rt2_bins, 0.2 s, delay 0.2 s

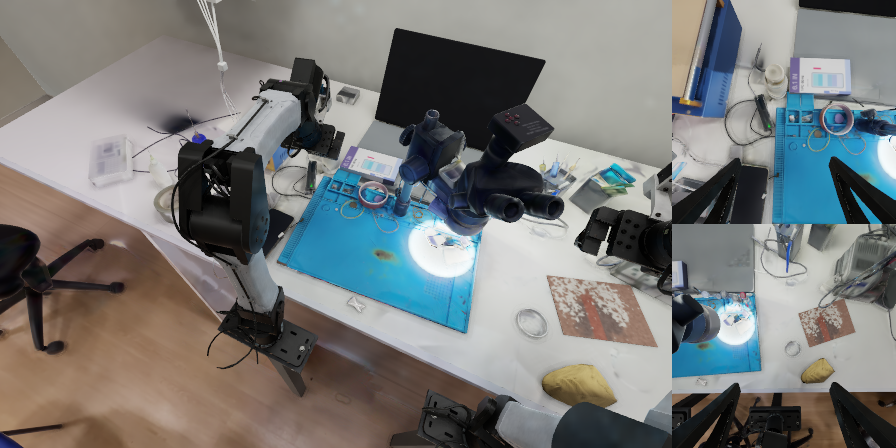R 272 -275 314, 45 0 -89, -2 -100 -1, 95. L 397 298 204, 51 4 -86, 10 -99 1, 93. Camera -127 16 719, 53 23 -81, 42 -91 1

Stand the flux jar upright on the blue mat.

0 128 128 128 128 128 128 0 138 130 119 128 127 131 13
